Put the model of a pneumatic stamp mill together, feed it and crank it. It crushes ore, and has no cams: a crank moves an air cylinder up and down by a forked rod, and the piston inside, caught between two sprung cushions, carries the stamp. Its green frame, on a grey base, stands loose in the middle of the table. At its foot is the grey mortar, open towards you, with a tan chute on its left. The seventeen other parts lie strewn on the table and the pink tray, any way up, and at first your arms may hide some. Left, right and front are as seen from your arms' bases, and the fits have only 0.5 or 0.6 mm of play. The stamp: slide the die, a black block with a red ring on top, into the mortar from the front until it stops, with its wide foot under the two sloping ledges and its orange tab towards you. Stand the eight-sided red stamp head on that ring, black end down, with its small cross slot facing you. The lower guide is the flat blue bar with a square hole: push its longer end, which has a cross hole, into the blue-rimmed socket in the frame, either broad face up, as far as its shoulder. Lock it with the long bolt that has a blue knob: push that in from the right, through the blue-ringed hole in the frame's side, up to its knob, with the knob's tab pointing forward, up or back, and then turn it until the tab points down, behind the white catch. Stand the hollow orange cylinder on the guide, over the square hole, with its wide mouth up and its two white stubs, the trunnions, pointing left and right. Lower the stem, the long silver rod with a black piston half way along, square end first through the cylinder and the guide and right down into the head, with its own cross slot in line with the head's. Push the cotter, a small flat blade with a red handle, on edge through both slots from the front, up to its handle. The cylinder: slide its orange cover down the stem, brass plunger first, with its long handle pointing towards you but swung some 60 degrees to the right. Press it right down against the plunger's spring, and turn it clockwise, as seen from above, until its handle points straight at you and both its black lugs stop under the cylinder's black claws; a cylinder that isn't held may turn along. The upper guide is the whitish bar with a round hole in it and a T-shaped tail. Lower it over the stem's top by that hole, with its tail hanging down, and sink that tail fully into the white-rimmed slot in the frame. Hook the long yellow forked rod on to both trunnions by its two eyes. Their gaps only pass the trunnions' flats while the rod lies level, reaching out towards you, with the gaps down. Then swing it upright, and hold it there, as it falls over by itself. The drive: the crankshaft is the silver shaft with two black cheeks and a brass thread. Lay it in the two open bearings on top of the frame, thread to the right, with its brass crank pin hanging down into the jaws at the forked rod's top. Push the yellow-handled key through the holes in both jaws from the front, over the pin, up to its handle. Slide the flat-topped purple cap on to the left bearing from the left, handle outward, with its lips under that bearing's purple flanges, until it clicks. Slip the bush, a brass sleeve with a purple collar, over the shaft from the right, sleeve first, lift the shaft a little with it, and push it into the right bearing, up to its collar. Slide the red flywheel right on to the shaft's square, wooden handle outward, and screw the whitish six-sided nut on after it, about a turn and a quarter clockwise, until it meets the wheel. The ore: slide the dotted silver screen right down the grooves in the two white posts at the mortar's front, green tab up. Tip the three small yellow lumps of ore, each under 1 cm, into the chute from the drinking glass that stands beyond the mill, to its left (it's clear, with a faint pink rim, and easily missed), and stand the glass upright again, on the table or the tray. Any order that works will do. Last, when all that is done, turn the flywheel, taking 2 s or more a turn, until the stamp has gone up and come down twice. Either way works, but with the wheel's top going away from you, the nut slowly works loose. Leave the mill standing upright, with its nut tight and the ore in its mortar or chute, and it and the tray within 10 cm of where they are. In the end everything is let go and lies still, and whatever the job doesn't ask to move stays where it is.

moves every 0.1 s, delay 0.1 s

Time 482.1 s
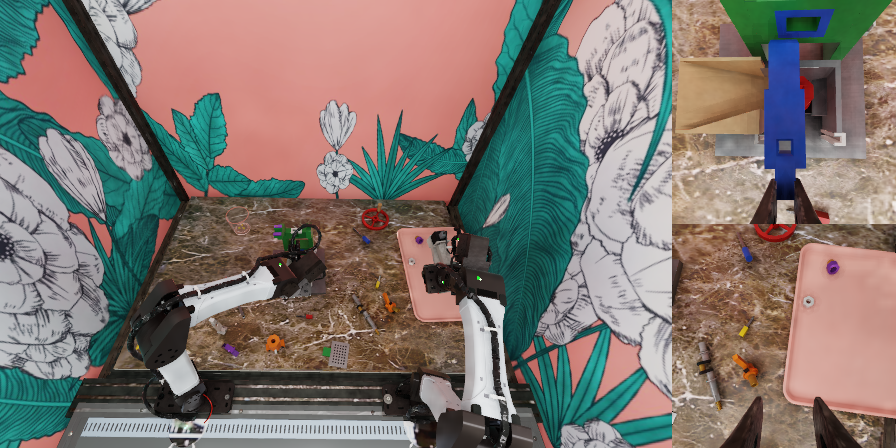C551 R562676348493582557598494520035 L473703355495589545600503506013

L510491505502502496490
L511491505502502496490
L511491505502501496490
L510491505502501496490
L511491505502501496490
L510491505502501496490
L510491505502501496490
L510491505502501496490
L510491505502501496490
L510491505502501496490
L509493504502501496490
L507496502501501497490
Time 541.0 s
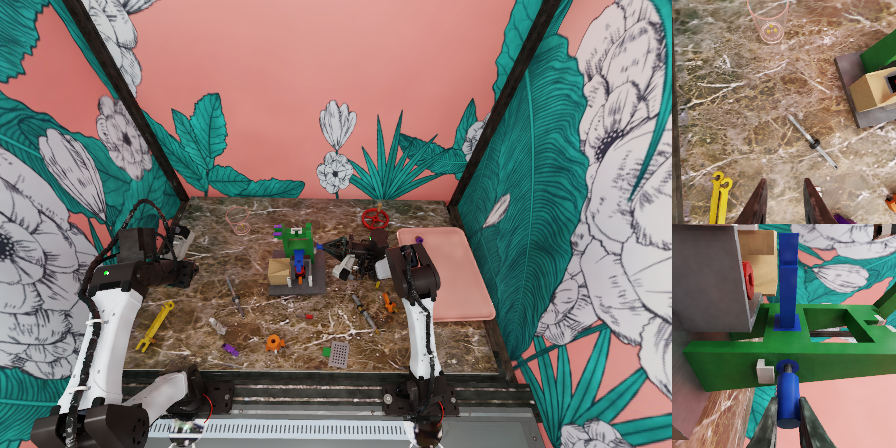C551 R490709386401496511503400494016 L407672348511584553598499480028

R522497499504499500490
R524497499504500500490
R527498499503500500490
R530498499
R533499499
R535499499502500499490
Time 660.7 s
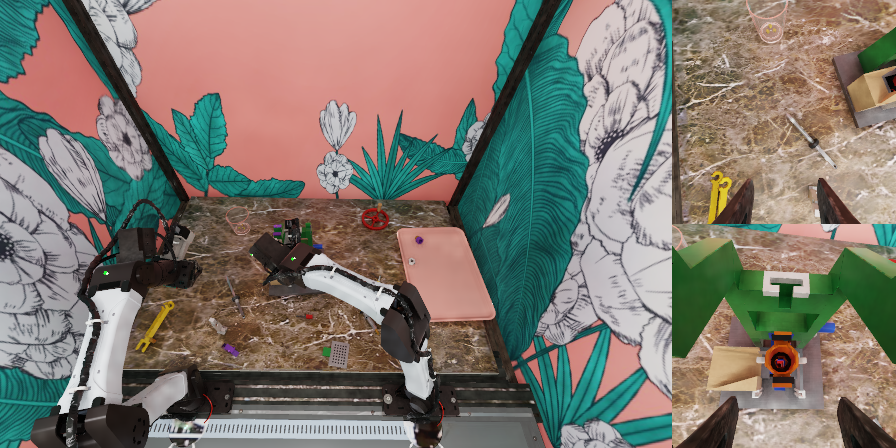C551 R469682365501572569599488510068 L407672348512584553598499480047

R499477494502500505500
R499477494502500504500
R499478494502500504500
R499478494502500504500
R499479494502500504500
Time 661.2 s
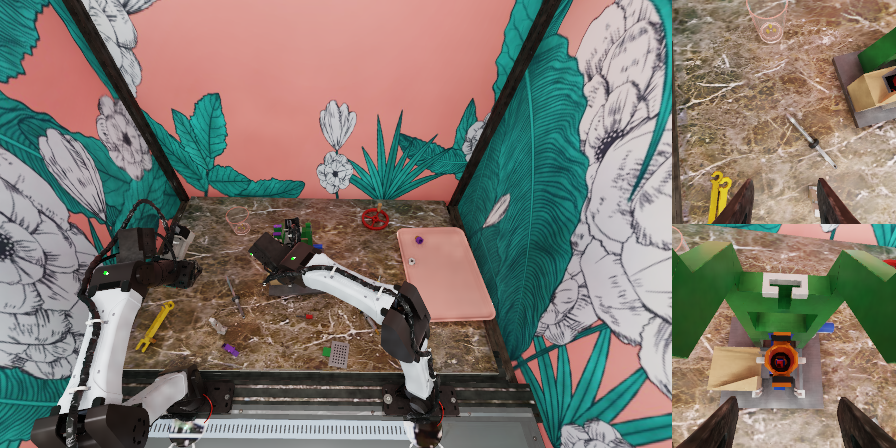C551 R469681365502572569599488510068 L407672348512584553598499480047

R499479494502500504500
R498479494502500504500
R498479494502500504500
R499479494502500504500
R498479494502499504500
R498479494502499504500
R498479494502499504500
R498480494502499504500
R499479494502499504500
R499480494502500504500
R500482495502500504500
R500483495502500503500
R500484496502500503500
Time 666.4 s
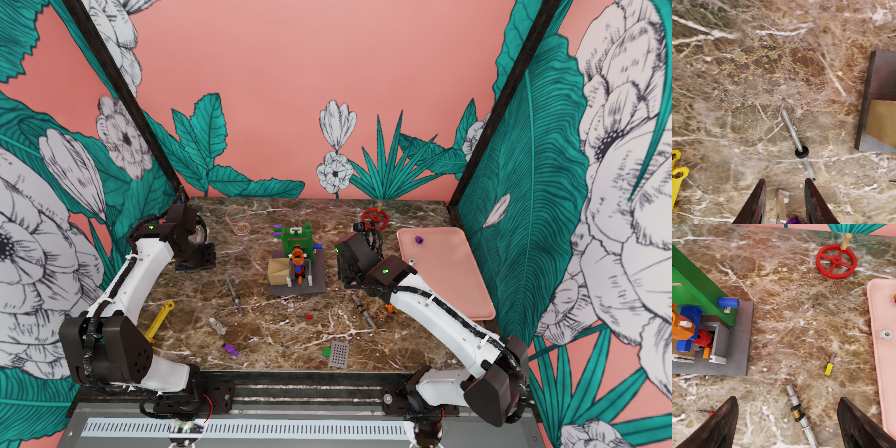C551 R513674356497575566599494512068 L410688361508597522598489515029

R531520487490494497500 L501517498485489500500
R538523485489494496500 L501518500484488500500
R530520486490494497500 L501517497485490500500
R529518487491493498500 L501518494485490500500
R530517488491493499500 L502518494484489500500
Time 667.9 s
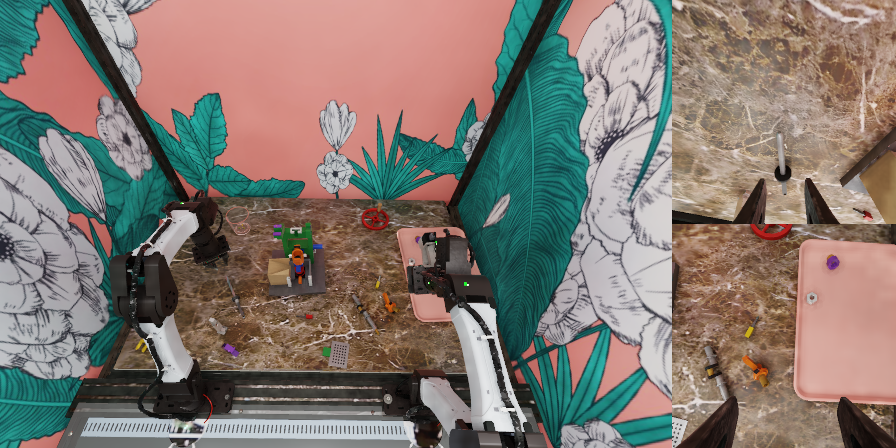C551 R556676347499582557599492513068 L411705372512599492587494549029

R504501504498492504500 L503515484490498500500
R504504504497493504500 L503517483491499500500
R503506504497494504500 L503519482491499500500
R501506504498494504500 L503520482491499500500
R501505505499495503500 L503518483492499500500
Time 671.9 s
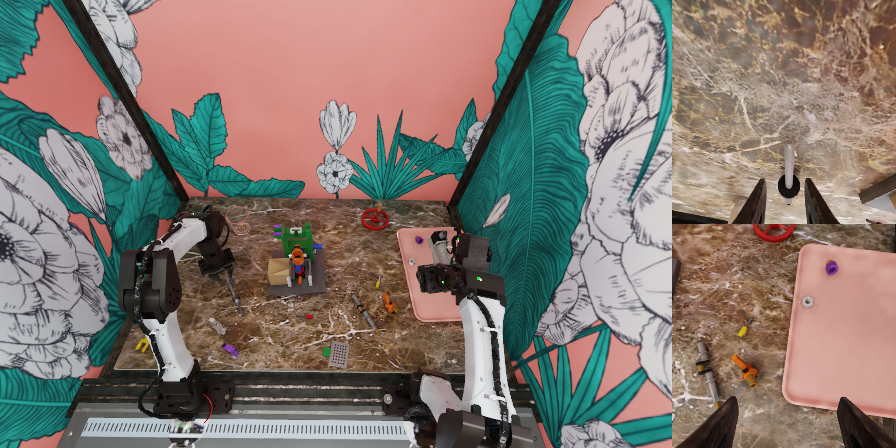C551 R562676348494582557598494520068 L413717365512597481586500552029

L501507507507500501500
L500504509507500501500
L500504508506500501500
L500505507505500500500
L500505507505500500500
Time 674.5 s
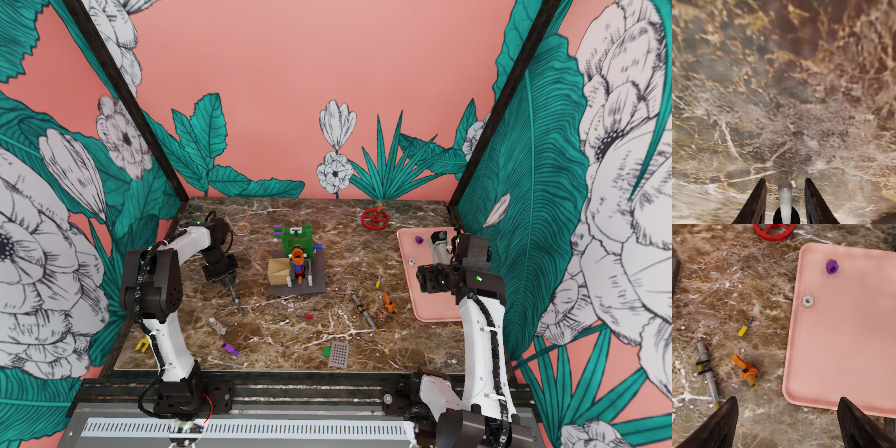C551 R562676348494582557598494520068 L413723366511598485586498551029

hold
hold
hold
L500498500
hold
hold
L500498500
L500498500
hold
L500498500
L500498501
L500498501
L500498501
L500498501
L500498501
L500498501
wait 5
L500499500500500500471
L500499500500500500471
L500499500500500500489
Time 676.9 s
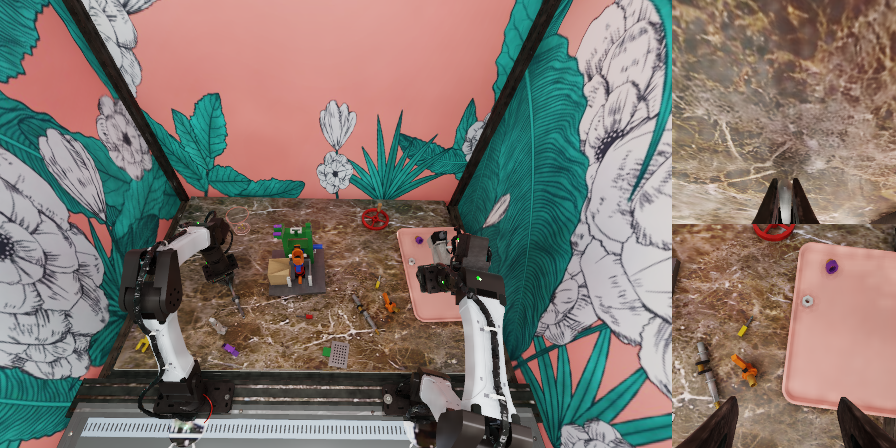C551 R562676348494582557598494520068 L413723366511598486586498551009

L500499500500500500494
L500499500500500500494
L500499500500500500494
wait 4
L500494500
L500487500
L500479500
L500475501
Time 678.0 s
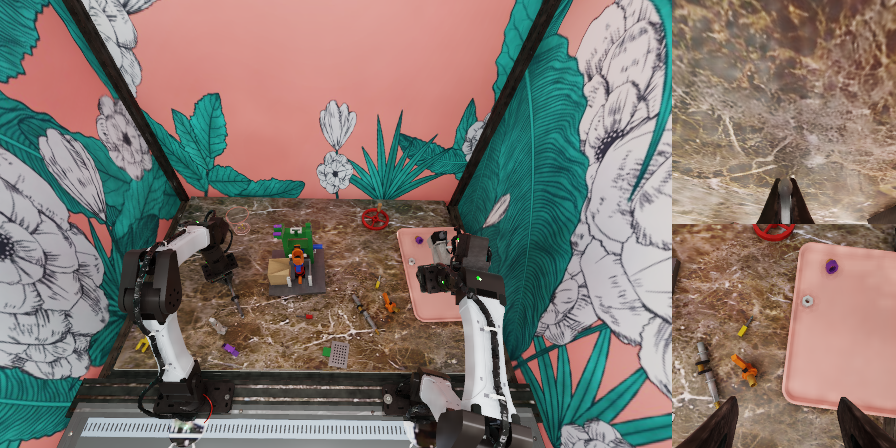C551 R562676348494582557598494520069 L413721366511598486586498551007

L500479499
L500485497
L500493495
L500498496
hold
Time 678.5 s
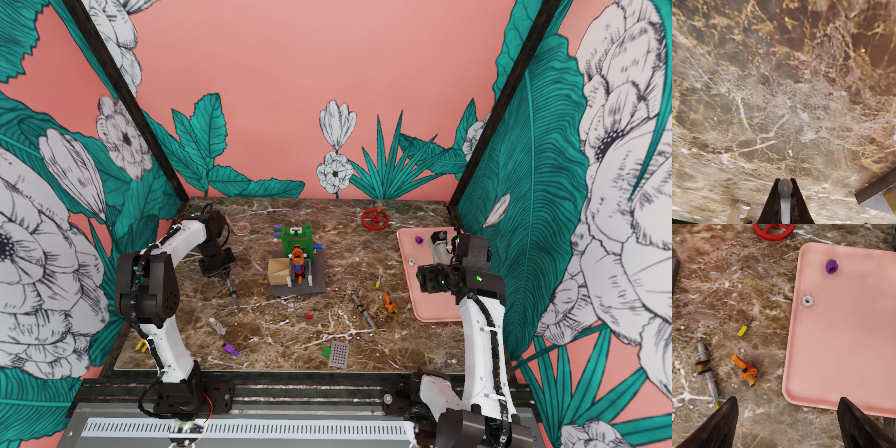C551 R562676348494582557598494520069 L413715366511598486586498551007

hold
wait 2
R495502502502498501500 L501495501501503501494
R489505505504495502500 L503491501503505502494
R475507509507489505500 L506478502507511505494
R464503512511484508500 L508467502510516507494
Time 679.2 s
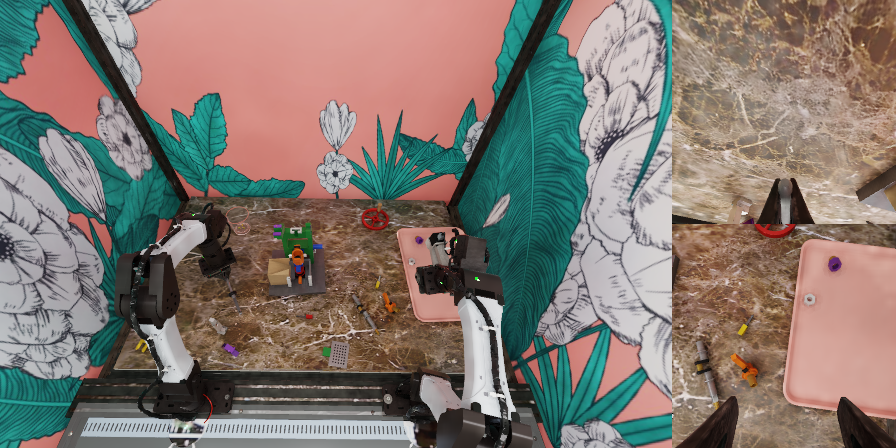C551 R561679348492582556598495521069 L414713366509599487587499550007

R455500515514480511500 L509459500512520509494
R452499517516479512500 L508457499512522511494
R464495514514483509500 L503472498508516509494
R465498515512484509500 L502475497507515509494
R464500517512483510500 L502475497506515509494
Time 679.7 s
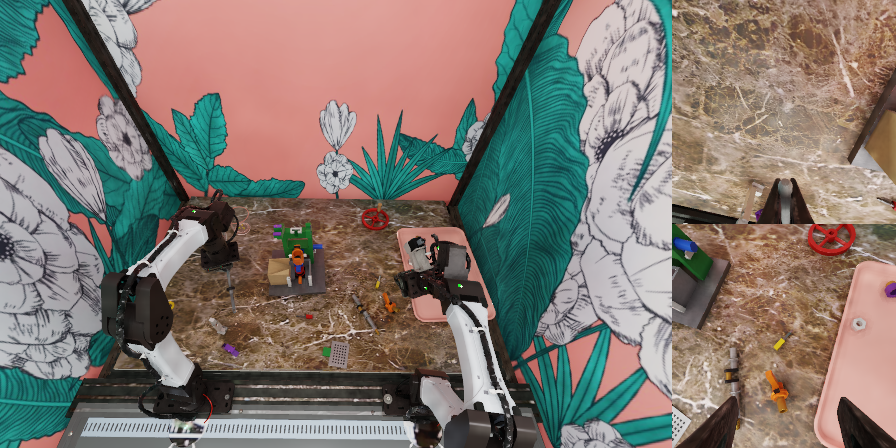C551 R547684350472575560592502540069 L420697364498600501596501529007

R466503515510484509500 L502477498506514509494
R462504515510482510500 L504469497509516509494
R458500516513480511500 L504465496511518510494
R465495513512484509500 L501473498508514509494
R463496512513483510500 L502470497510515510494
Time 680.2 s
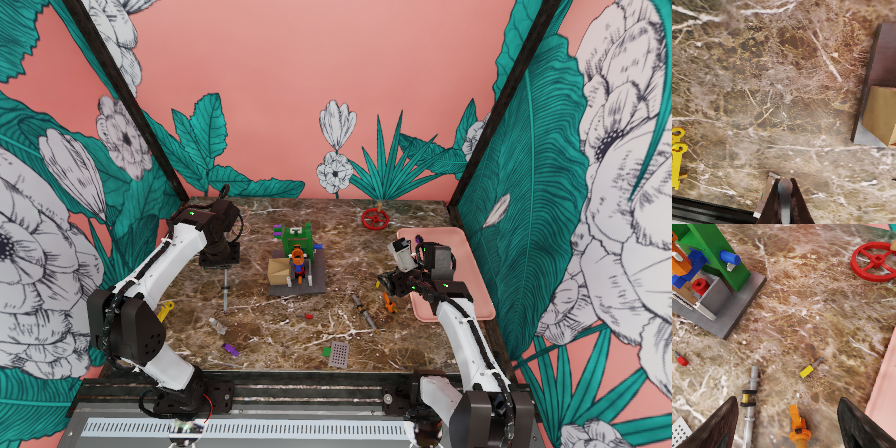C551 R535689354454567558582508556069 L423686360490599511599509512007

R460494513515482512500 L501468496510516511494
R466495510512484510500 L501475498508514509494
R464496511512483511500 L501470496510514510494
R462492513513482512500 L500466496512515511494
R467492510512485510500 L500473498510512510494
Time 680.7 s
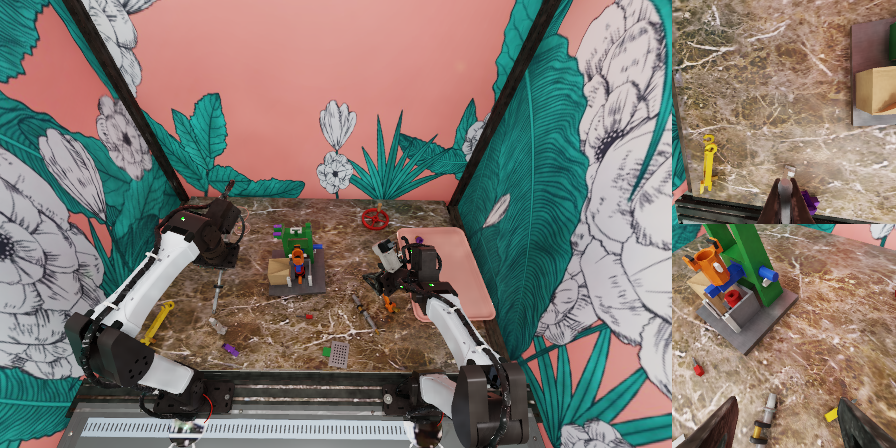C551 R523691356438556554570510570069 L426675355484596523598518495007

R464495509512483511500 L502467499513513510494
R460494510514482512500 L502464500516512511494
R467493508512485511500 L503473502513510509494
R466488511514484511500 L508471511518506505494
R464479516517483512500 L512471521522502503494
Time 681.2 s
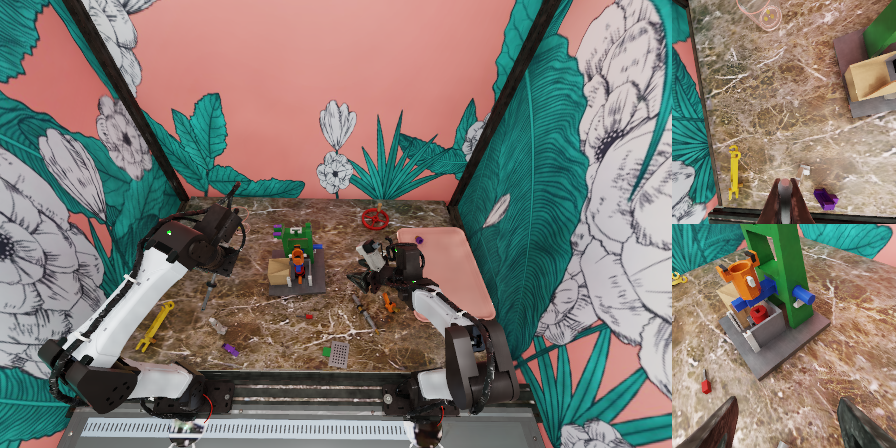C551 R512695359423545546555510583069 L429663349481590540594528482007

R468478515516485511500 L512476524520500502494
R464478516517483512500 L521476529524498500494
R461475517519481513500 L526477532528495499494
R459479517519480513500 L536480536531494498494
R461483512517481512500 L539486538530492497494
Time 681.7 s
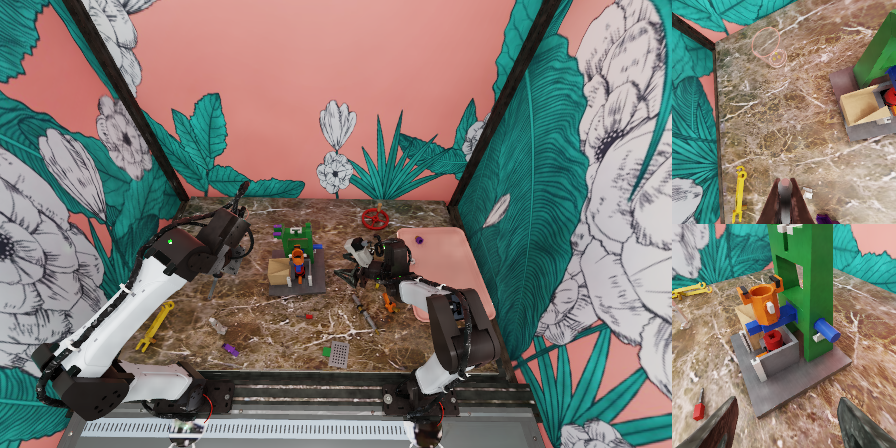C551 R500696364412531536539505592069 L436656352480579558593534485007

R469483507515484511500 L537484536530489493494
R474482506514486510500 L538480533531488490494
R481482505512489508500 L538477526531488487494
R486484504510492506500 L537474521531488485494
R491485502507494504500 L536474516530488483494
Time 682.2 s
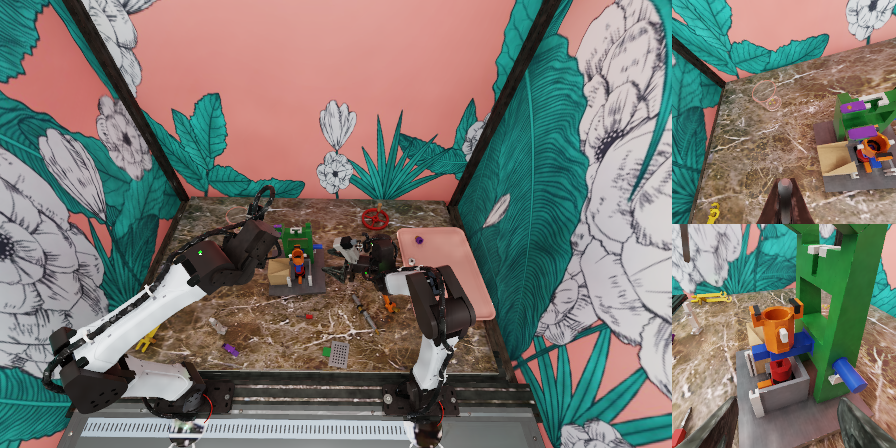C551 R491696366405519525525497597069 L450650357482559579596529499007

R494487502506496503500 L535475512530488482494
R496490503504497502500 L534477507528489482494
R497492503503498502500 L533478504527489481494
R498493502502498501500 L536479506525491481494
R499493501 L540482510523493481494
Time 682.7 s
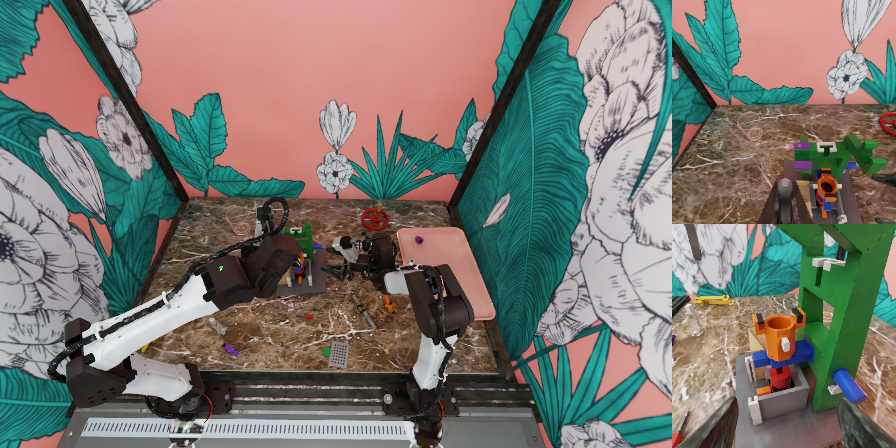C551 R491695366404517524523494597069 L463642356486537592599509511007

R499494501 L535484525515497485494
R499494500501499501500 L529485537509501489494
R499494500 L523484540505504492494
R499495500 L520486542502507495494
R500496499 L520493541500510499494
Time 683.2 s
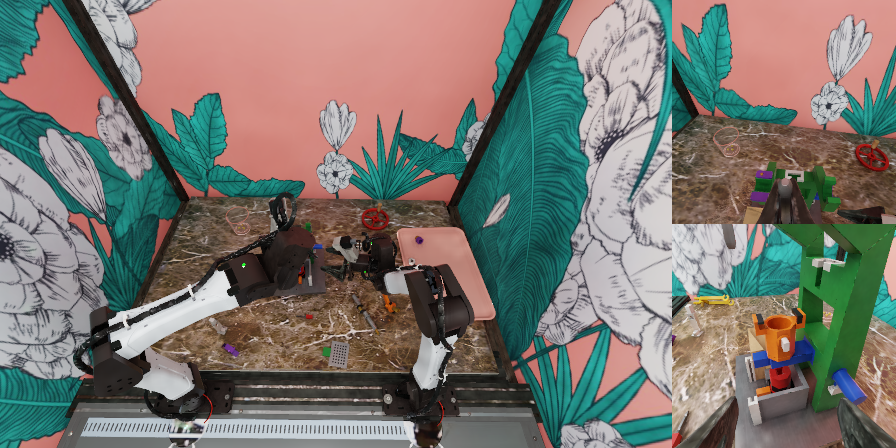C551 R491695366404517524523494597069 L471638363489528595599496513007

R500496499 L519499531500509501494
R500496499500499500500 L518511522500508502494
R500497498 L516515514500506502494
R500497498 L514518512500505501494
R500497498 L512522512499504502494
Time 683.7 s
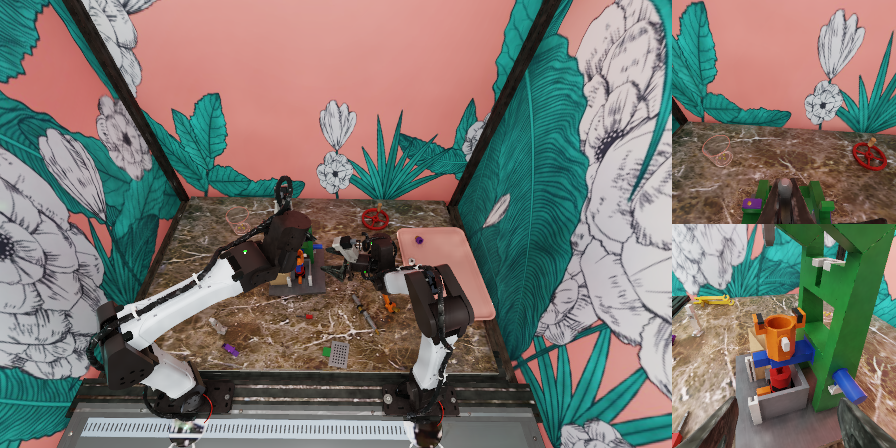C551 R491695366404517524523495597069 L473638371494531595600500507007

R500497498 L511522511500503502494
R500497498 L510518512
R500497498 L509516512501502500494
R500497498 L509512512
R500498498 L507509509503501497494
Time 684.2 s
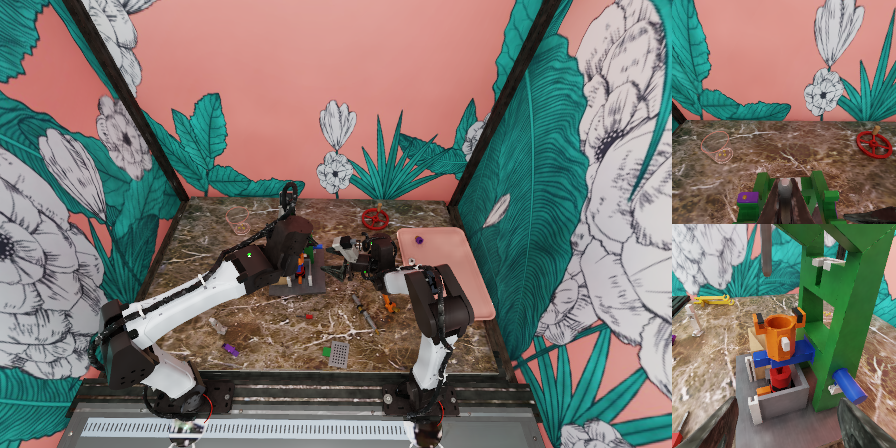C551 R491695366404517524523495597069 L474644371495534594600504504007

R500498497 L505509507504501496494
R500498498 L504508506504501496494
R500498498 L505502505504500495494
R500498498 L506494505506499494494
R500497498 L506492505506499494494
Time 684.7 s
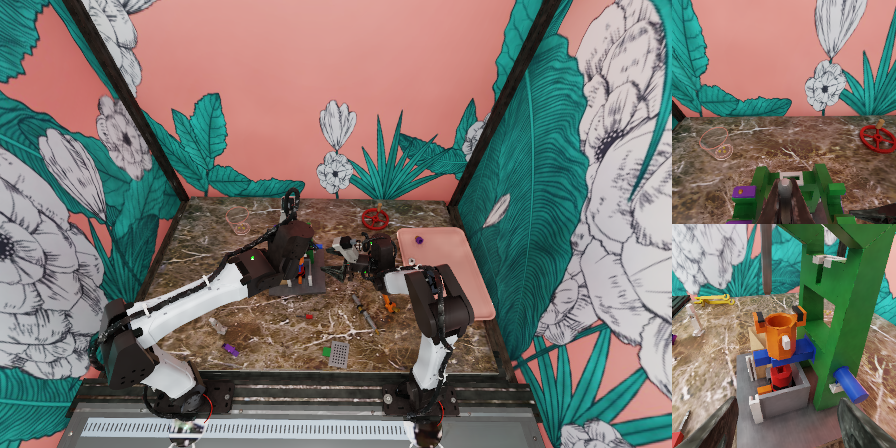C551 R491695366404517523523495597069 L474649371494535594600506504007

R500498498 L504492506506499495494
R500497498 L503493506505499495494
R500498498 L503494506505499495494
R500498498 L503494506505499495494
R500497498 L503494506505499495494
R500498498 L503494506505499495494
R500497498 L502494506505499496494
R500497498 L502494505505499496494
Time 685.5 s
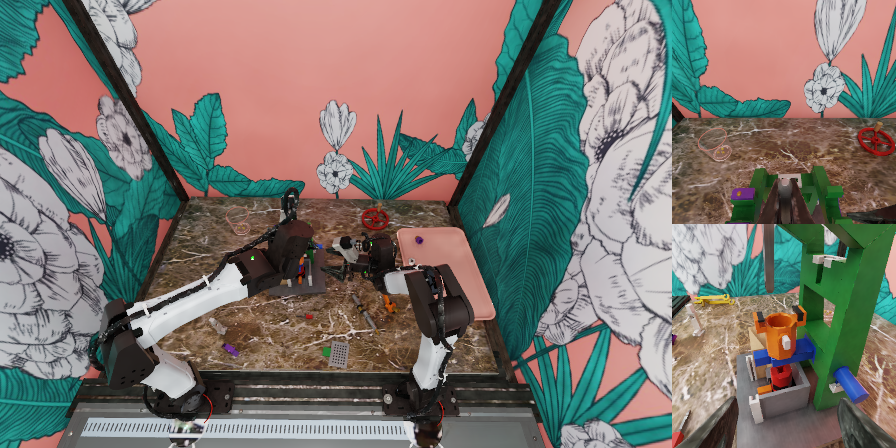C551 R491695366404517523523495597069 L474648372495534594600504504007

R500497498 L503495505504499496494
R500498498 L502496504504499497494
R500497498 L502496505504499497494
R500497498 L502496505504499497494
R500497498 L502496504504499497494
R500497498 L502496504503499497494
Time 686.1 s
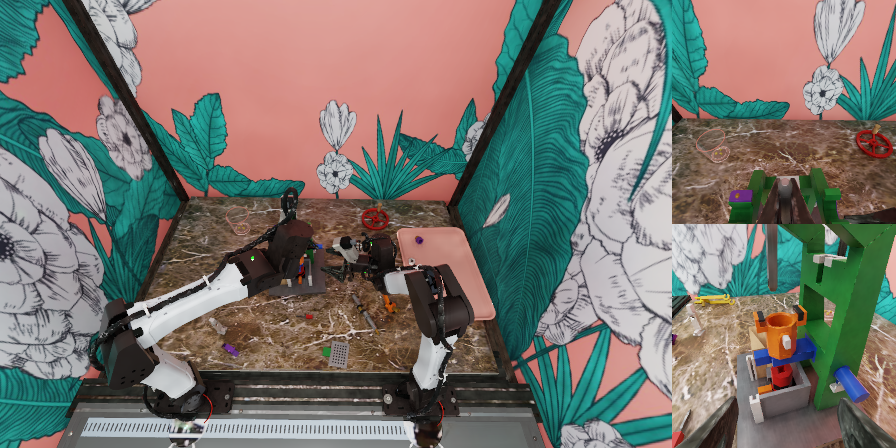C551 R491696366404517523523496597069 L474648372495533594600503504007

R500497498 L501497504503499497494
R500497499 L501497504503499497494
R500497499 L501497504503499497494
R500497499 L502497504503499497494
R500497499 L502497504503499497494
R500497499 L502497504503499497494
R500497499 L501497504503499497494
R500497500 L501497504503499497494
L502497504503499498494
L502497503503499498494
L502497504503499498494
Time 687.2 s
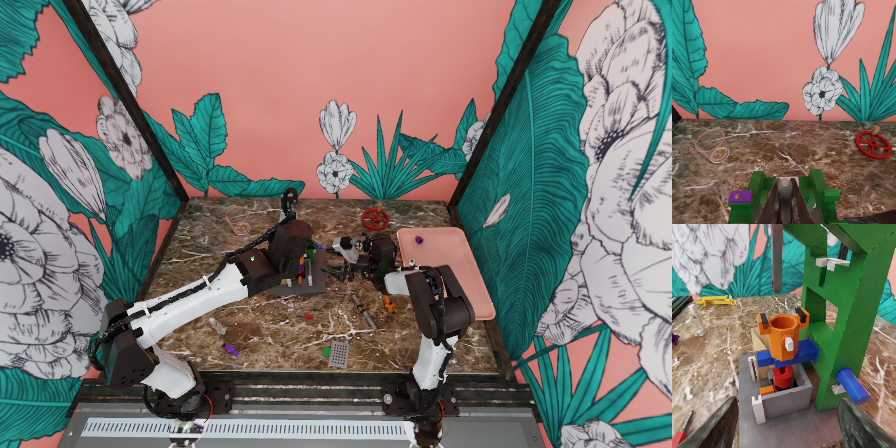C551 R491695365404517523522495597069 L474647372495532594600502504007

L501498504503499498494
L501498504503499498494
L502498503503499498494
L502498503503499498494
L501498503502499498494
L500498504502499498494
L501498503502499498494
L501499503
L501498503
L501499503
L502499503
L502498503
L501498503
L501499503
L501499503
L501499503
L502499503
L502498503
L502499503
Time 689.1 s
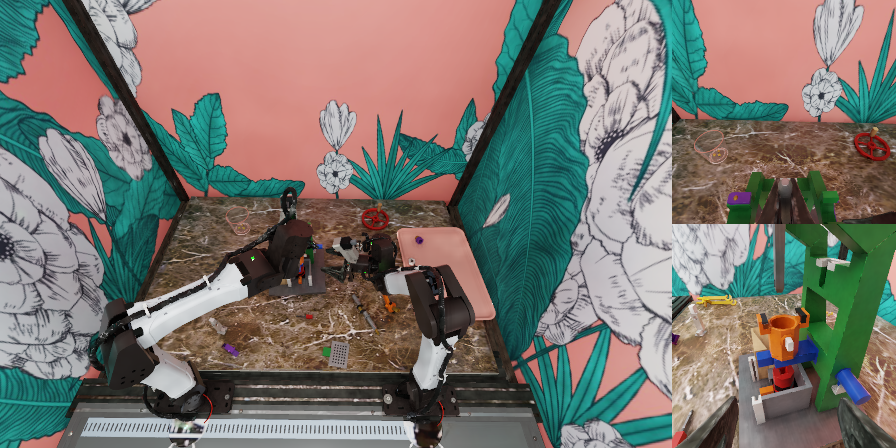C551 R491695365404517523522495597069 L475647372496532595600502504007

L501499502
L501499502
L502499503
L501499503
L501499502
L502499502
L502502502
L500504502
L500507502
L500508501503499499494
L500506501503499499494
L499504501503499498494
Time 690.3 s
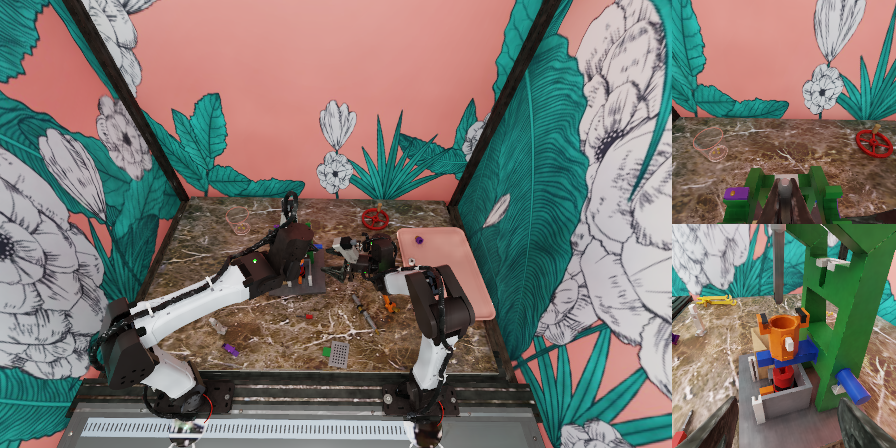C551 R491695365404517523522495597069 L475651372495532594600502504007

L499498502504499498494
L499499502504499498494
L499500501503499498494
L499498501503499498494
L498498501503499498494
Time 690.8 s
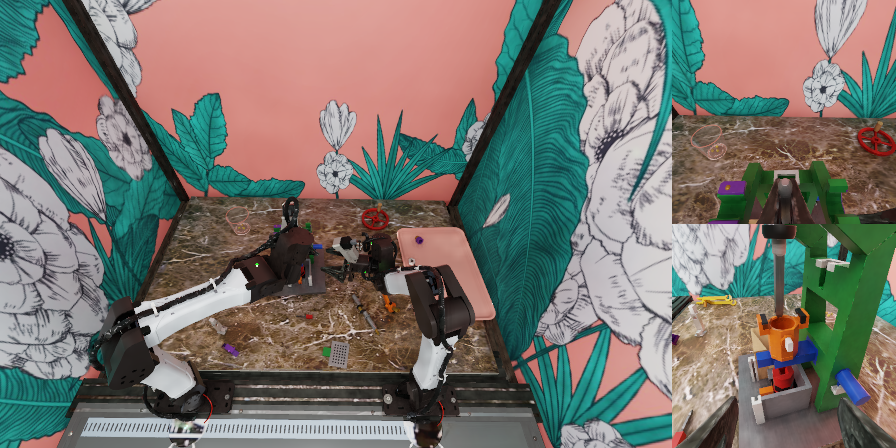C551 R491695365404517523522495597069 L475654372495532595600503504007

L498499502503499498494
L498498501503499498494
L499496501503499498494
L500493501503499498494
L499493501503499498494
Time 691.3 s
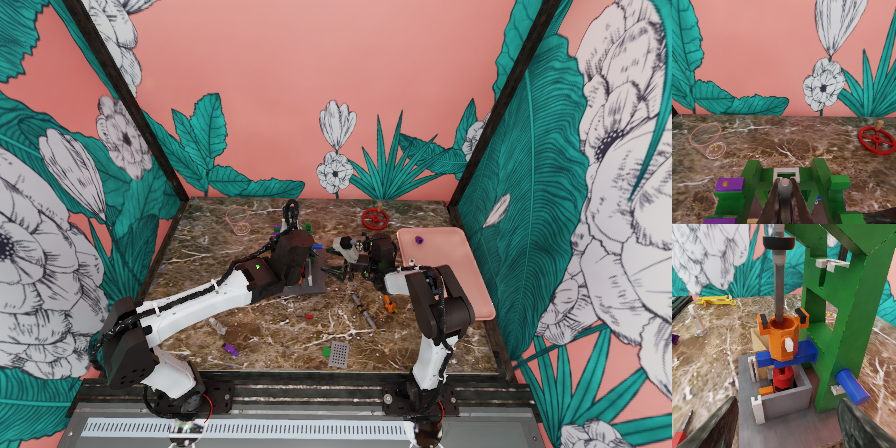C551 R491695365404517523522495597069 L475655372495532595600502504007

L499494501503499498494
L498494501503499498494
L498494501503499498494
L498495501
L499494501
L499494501
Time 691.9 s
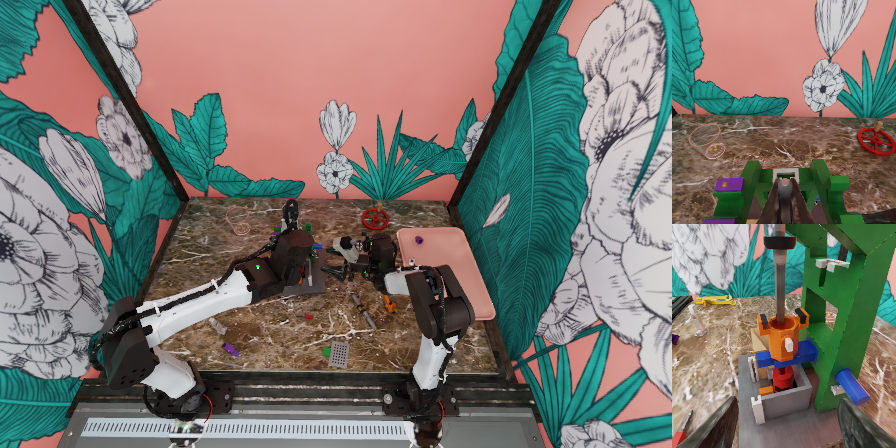C551 R491695365404517523522495597069 L475655372495531595600502504007

L498494501
L498494501
L499494501
L499494501
L499494501
L498494501
L498494501
L498495501
L499496500
L499496500
L499496500
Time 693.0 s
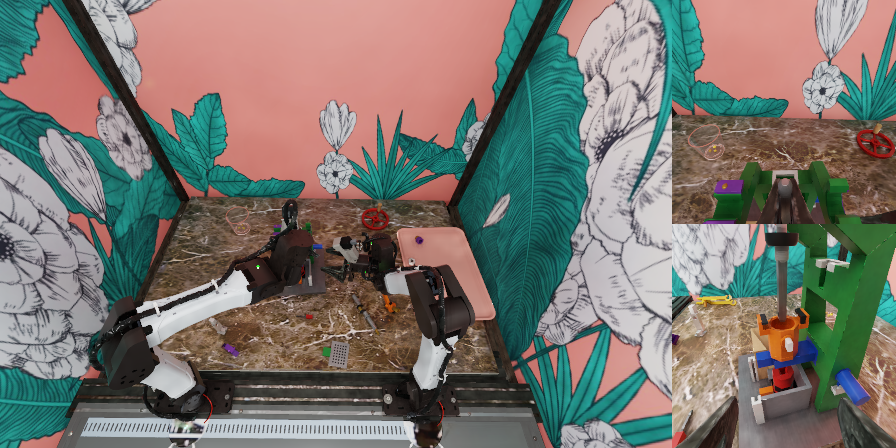C551 R491695365404517523522495597069 L475655372495531595600501505007

L498496500
L499496500
L499496500
L498496500
L498496500
L498496500
L499496500
L499496500
L499496500
L498497500
L499497500
L499497500
L499497500
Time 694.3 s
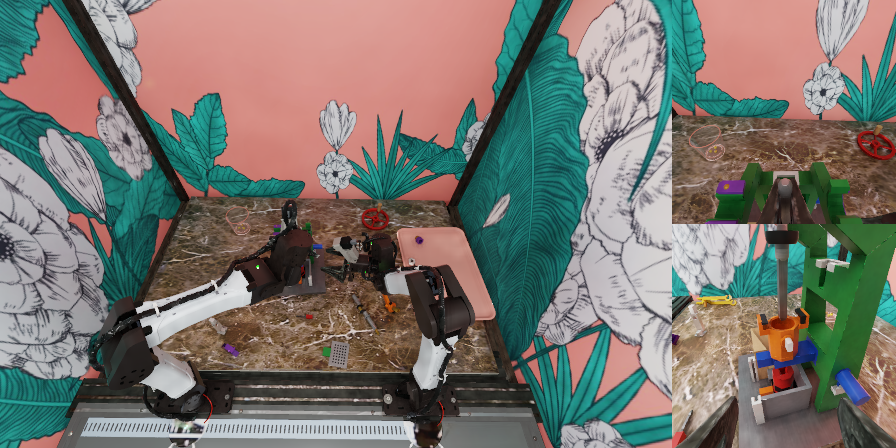C551 R491695365404517523522495597069 L474654372495530595600501505007

L499498500
L499498500
L500498500
L500498500
L500498500
L499498500
L499498500
L499498500
L500498500
L500498500
hold
hold
L500499500
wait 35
L501500499
hold
hold
hold
hold
hold
hold
hold
hold
hold
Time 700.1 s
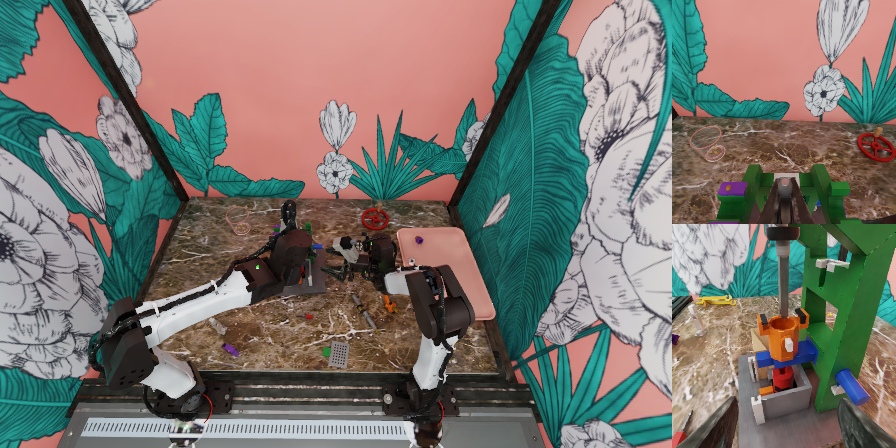C551 R491695365404517523522495597069 L474654372495529596600500506008

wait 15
L501501501500500498494
L502502502501500497494
L503506501
L503510501500500499493
L502514501
L502516501
L501516501
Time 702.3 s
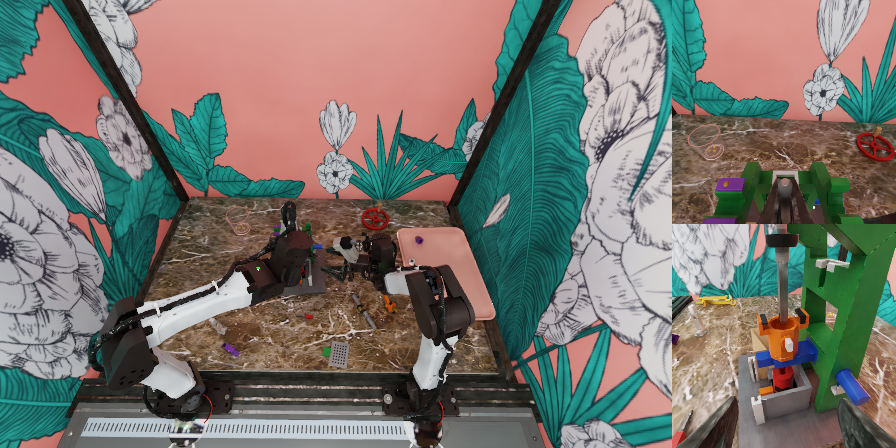C551 R491695365404517523522495597069 L474655372495529595600499506008

L501515501499500500494
L502513502
L502513502
L502513502
L502514502
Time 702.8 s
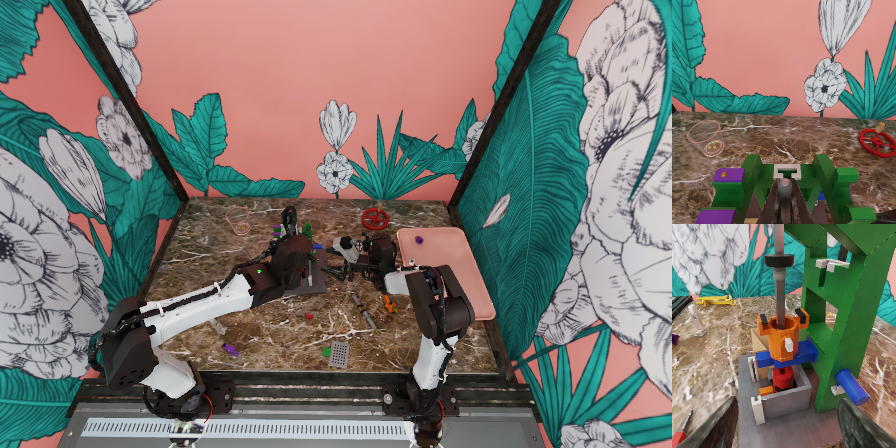C551 R491695365404517523522495597069 L474659371495530595600500506008

L503514502
L503512503
L503513503
L503513503
L503513503
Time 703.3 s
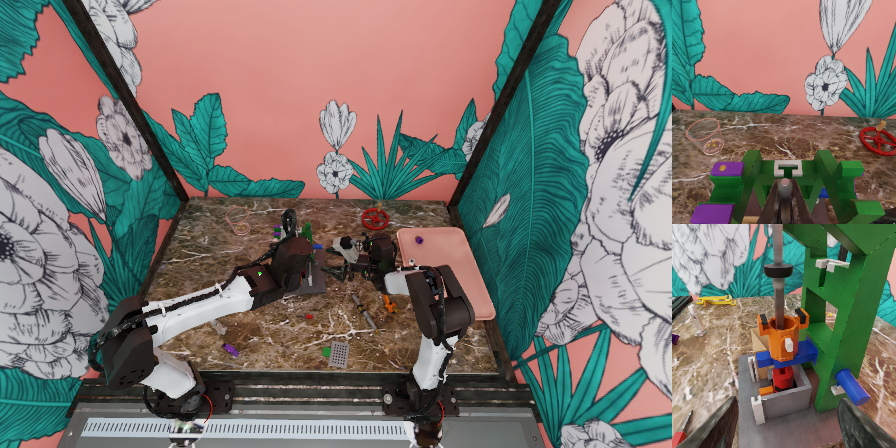C551 R491695365404517523522495597069 L474660371495530595600500506008

L503513503
L503511503
L503511503
L503511503
L503511503
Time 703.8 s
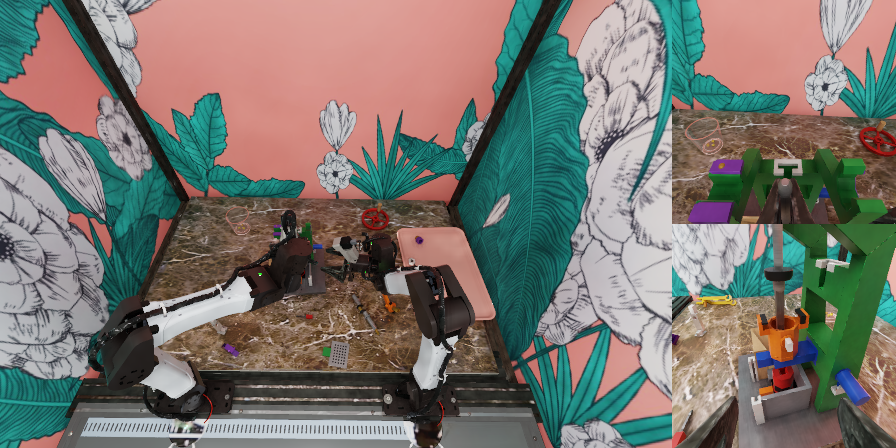C551 R491695365404517523522495597069 L474661371495530595600499506008

L503511503
L503510503
L502507502
L501502501
hold
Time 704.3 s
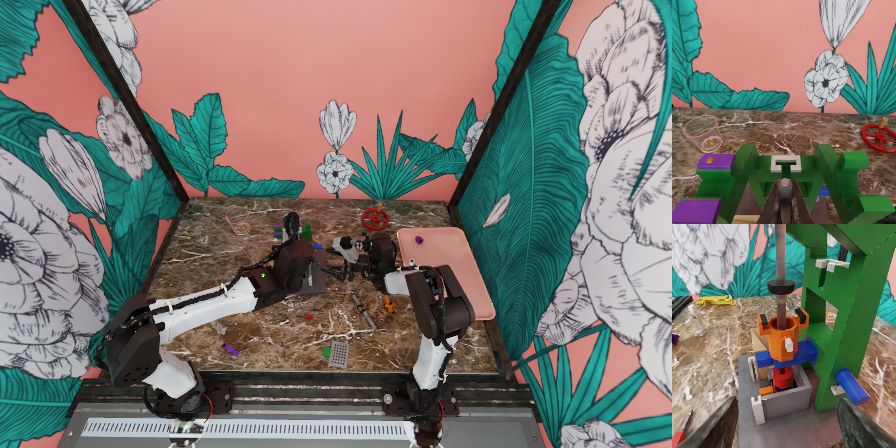C551 R491695365404517523522495597069 L474664372494530595600500506008

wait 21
L500501501
L499501501
hold
hold
hold
hold
L500500501
L499500501
hold
hold
hold
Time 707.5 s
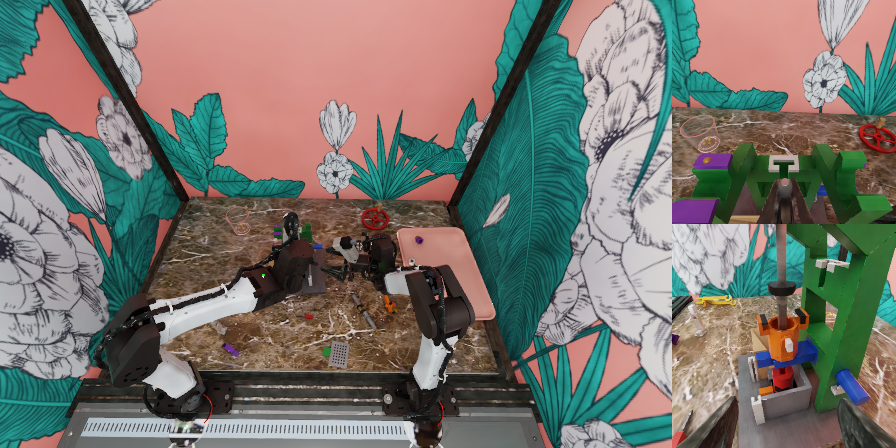C551 R491695365404517523522495597069 L475664372495530595600499505008

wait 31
L500502500
L500503500
L500505500
L500506500
L500507501500500501494
L500507501
L501507501
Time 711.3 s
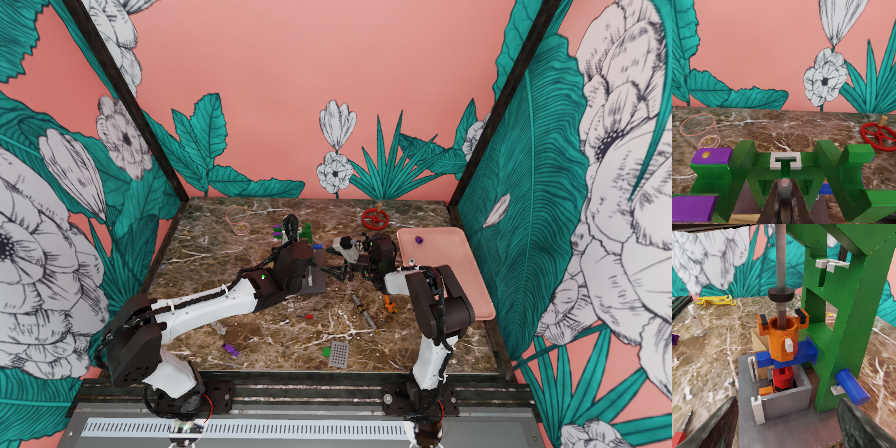C551 R491695365404517523522495597069 L474666372495530595600499505008

L501508501
L501507501
L501506501
L501505501
L501504501
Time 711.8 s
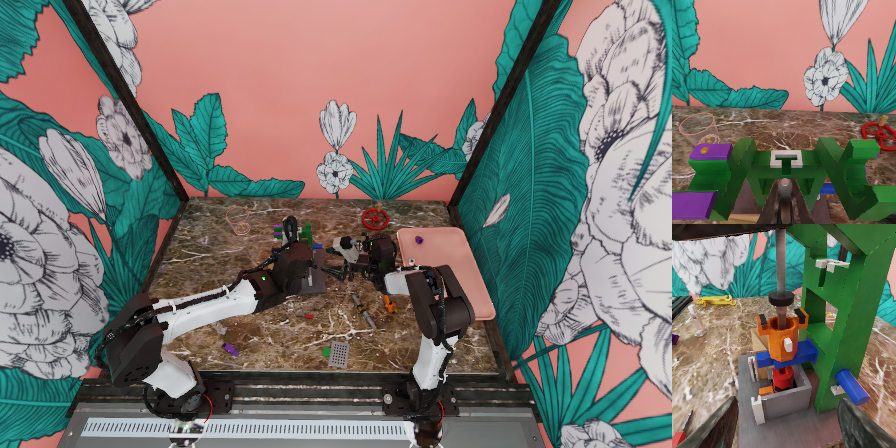C551 R491695365404517523522495597069 L474667372495530595600499505008

L501504501
L500503501
hold
hold
L501504500
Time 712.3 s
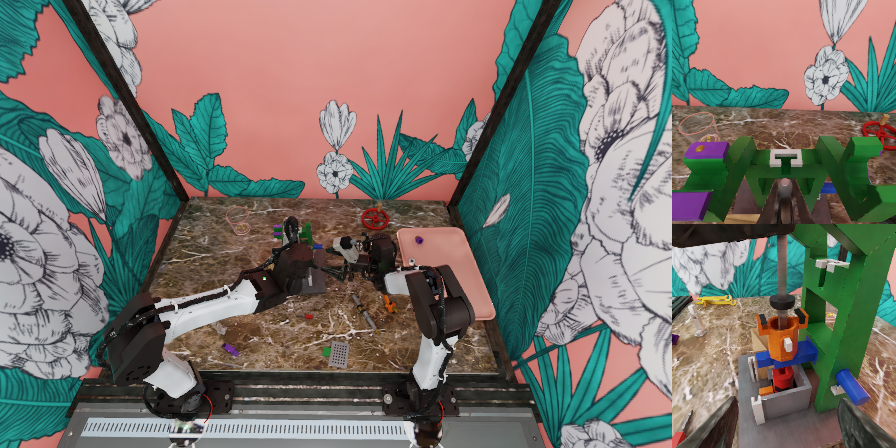C551 R491695365404517523522495597069 L474668372495530595600500505008

L501507500
L500510500
L501511500
L501511500
L501510500
L500507500
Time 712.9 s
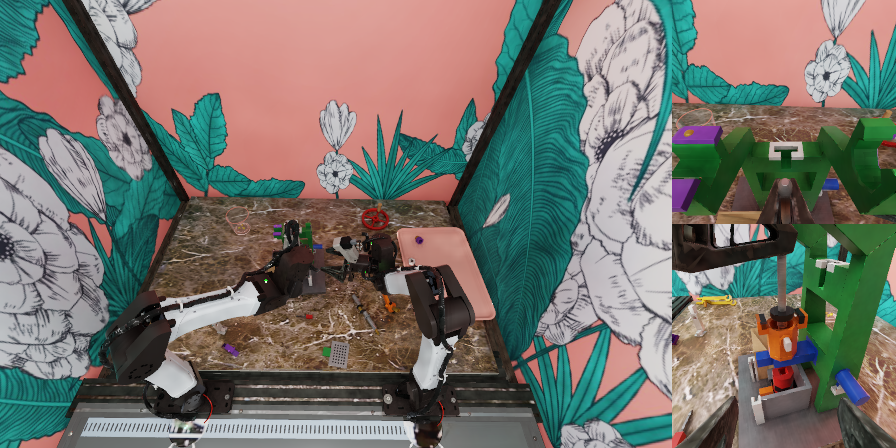C551 R491695365404517523522495597069 L474671372495530595600500505008

L500506500
L500507500
L501507501
L501507501
L500506501
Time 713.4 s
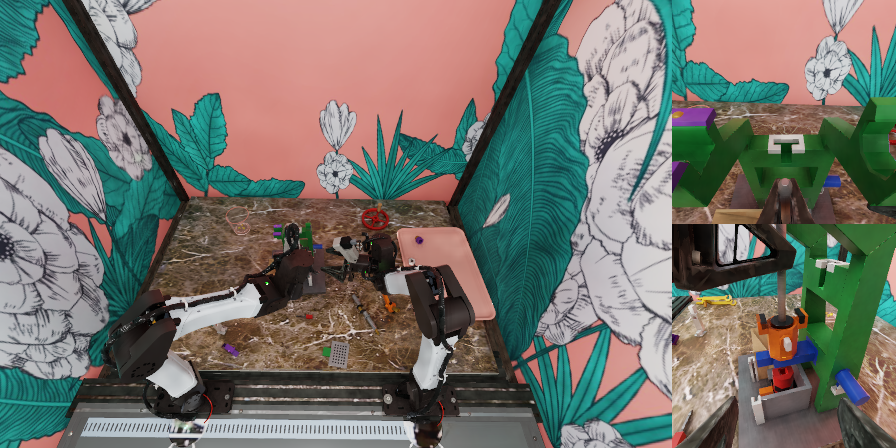C551 R491695365404517523522495597069 L474674372495530595600500505008

L500504500
L500502500
hold
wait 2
L500504501
L500507501
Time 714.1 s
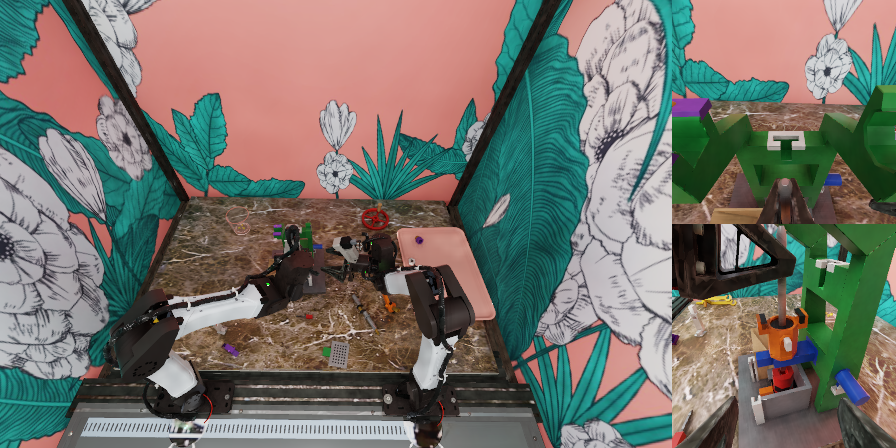C551 R491695365404517523522495597069 L474675372495530595600500505008

L500507500
L500507500
L500507500
L500507500
L500508501
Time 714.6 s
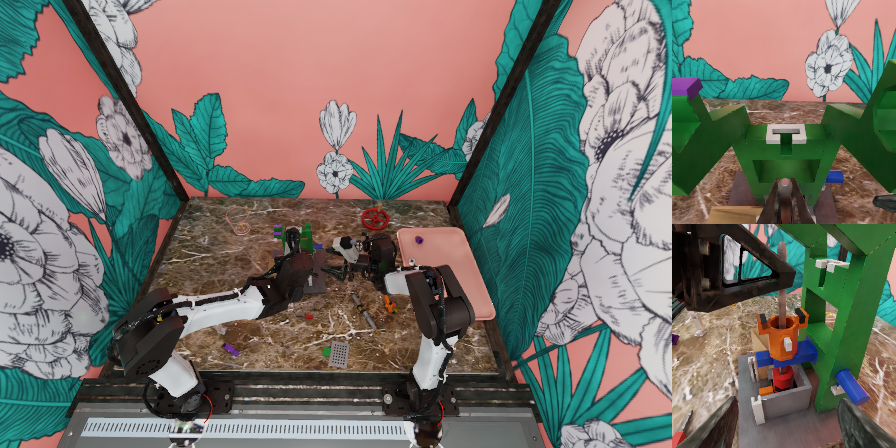C551 R491695365404517523522495597069 L474678372495530595600500505008

L500508501
L500505500
L499503500
hold
hold
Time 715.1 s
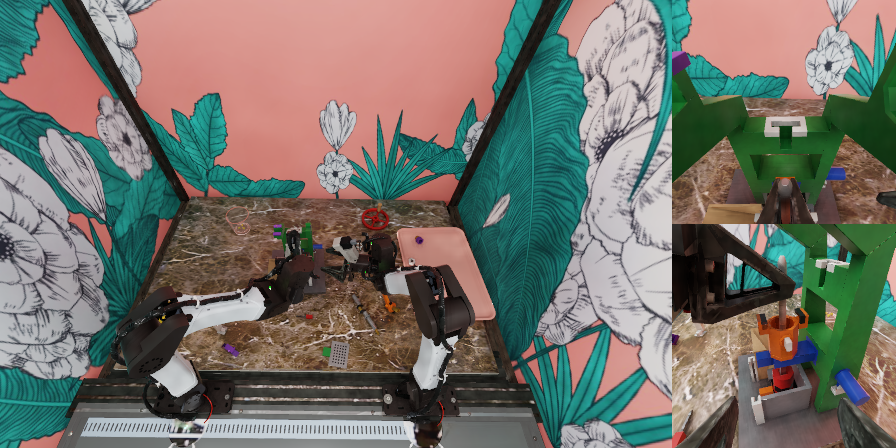C551 R491695365404517523522495597069 L474680372495530595600500505008

hold
L500500500500500500516
L500500500500500500516
L500500500500500500513
hold
hold
